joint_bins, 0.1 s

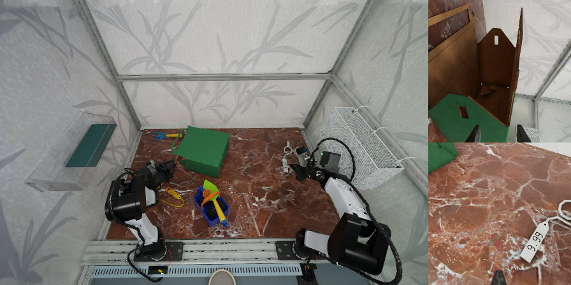R joints -20 70 45 -23 -35 -34, 333 -317 151, 70 36 -62, 47 -89 0, 0. L joints 13 98 20 67 42 -87, 379 276 115, 86 -48 -15, 17 0 99, 31. Camera -133 63 882, 65 0 -76, -1 -100 -1

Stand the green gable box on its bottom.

128 129 129 128 128 128 0 128 128 128 127 128 128 83
